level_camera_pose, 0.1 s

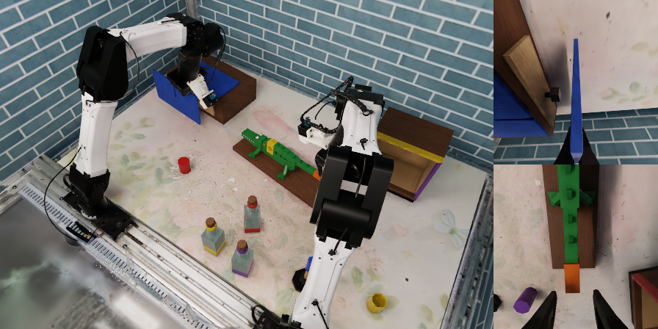R 204 696 532, -13 99 12, 69 0 73, 40. L -194 688 826, -27 94 22, -66 -1 -75, 5. Camera 817, 0 78 62, 100 0 0
R551674383487599512569500573040 L452672456473594522434499425005

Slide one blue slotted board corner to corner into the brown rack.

L452669456473594523434499425000
